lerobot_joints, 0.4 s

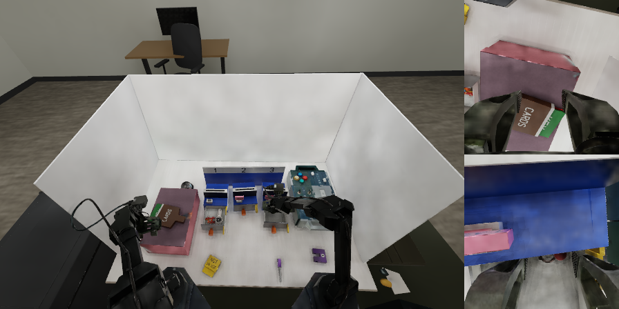R joints 25 26 27 -40 30 67, 396 -168 43, 33 -18 -93, -15 -98 14, 45. L joints 36 -27 47 -4 65 26, 180 406 227, 9 1 -100, -18 98 -1, 50. Camera -123 36 1010, 69 4 -72, 3 -100 -3
{"right_j1.pos": 25.0, "right_j2.pos": 26.1, "right_j3.pos": 26.9, "right_j4.pos": -40.3, "right_j5.pos": 29.6, "right_j6.pos": 67.3, "right_grip.pos": 68, "left_j1.pos": 35.9, "left_j2.pos": -26.8, "left_j3.pos": 47.4, "left_j4.pos": -4.2, "left_j5.pos": 65.4, "left_j6.pos": 26.2, "left_grip.pos": 75}

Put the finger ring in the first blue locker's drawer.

{"right_j1.pos": 24.8, "right_j2.pos": 26.5, "right_j3.pos": 26.8, "right_j4.pos": -39.2, "right_j5.pos": 29.4, "right_j6.pos": 66.2, "right_grip.pos": 31, "left_j1.pos": 35.9, "left_j2.pos": -26.8, "left_j3.pos": 47.4, "left_j4.pos": -4.2, "left_j5.pos": 65.4, "left_j6.pos": 26.2, "left_grip.pos": 75}
